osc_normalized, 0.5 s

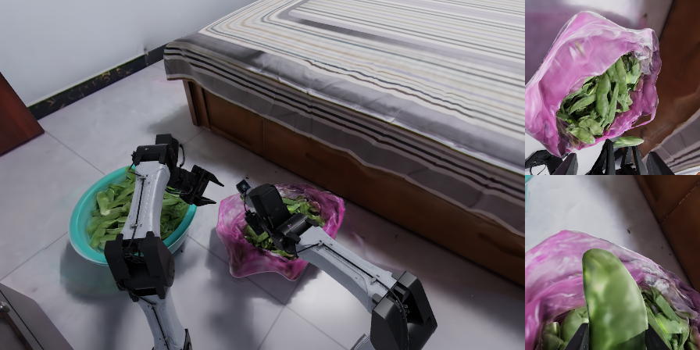R 375 40 225, 73 29 -61, 56 -77 30, 39. L 403 165 256, 22 -64 -73, 71 -41 57, 52. Camera -88 12 890, 67 2 -75, 2 -100 0

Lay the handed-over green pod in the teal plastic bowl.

[0.006, 0.049, 0.019, -0.051, -0.025, 0.157, 0.21, -0.006, -0.091, 0.011, -0.091, -0.012, -0.049, -0.12]
